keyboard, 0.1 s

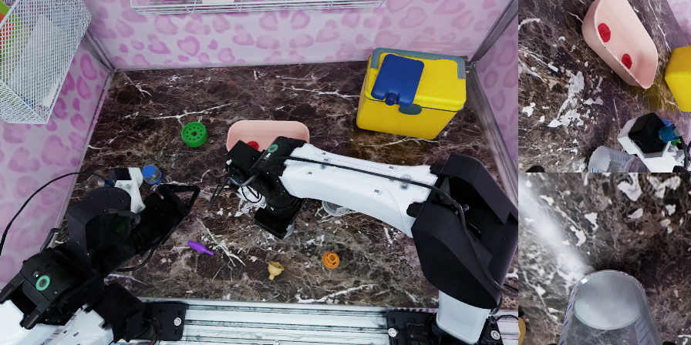R -1 633 212, 0 100 -1, 54 1 84, 56. L -184 523 215, 43 58 69, 61 -75 25, 71. Camera 699, -7 88 46, 100 8 0

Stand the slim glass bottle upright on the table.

R> x42
